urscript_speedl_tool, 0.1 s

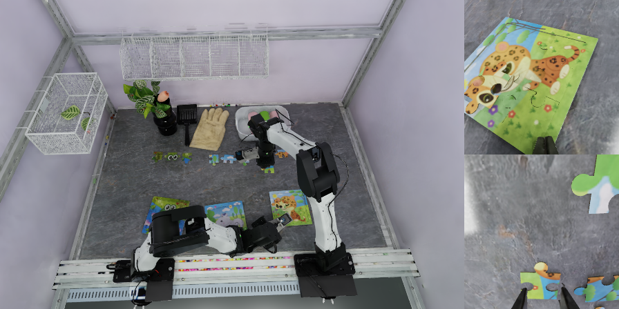R 126 928 538, 1 100 0, -5 0 100, 23. L 167 952 290, 65 58 50, 52 14 -84, 0. Camera 970, 0 85 53, 100 0 0

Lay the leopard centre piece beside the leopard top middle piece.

speedl(in_tool([-0.018, -0.134, -0.016, -0.02, 0.03, 0.01]), a=5) # right
rq_move(191) # right
speedl(in_tool([0.000, 0.000, 0.000, 0.00, 0.00, 0.00]), a=5) # left
rq_move(255) # left
